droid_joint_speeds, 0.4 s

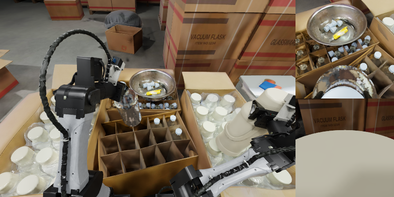R joints -73 75 83 -9 -55 0, 239 -470 778, 95 -30 -1, -30 -95 -2, 87. L joints -6 90 135 -79 16 12, 337 87 784, 76 -37 -53, -45 -89 -2, 40. Camera -80 -5 1142, 70 -3 -71, -2 -100 2

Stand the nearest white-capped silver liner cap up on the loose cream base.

[0.00, 0.00, 0.00, 0.00, 0.00, 0.00, 0.49, 0.94, 0.07, 0.04, 0.11, 0.37, 0.19, 1.00]
